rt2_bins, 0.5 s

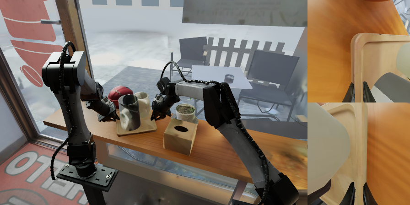R 373 156 26, -1 52 -85, 40 -78 -48, 15. L 323 344 25, 45 -36 -82, 39 -74 54, 14. Camera -329 -40 597, 81 23 -54, 27 -96 0

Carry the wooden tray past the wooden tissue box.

0 124 123 120 121 131 127 255 122 129 124 129 135 129 255
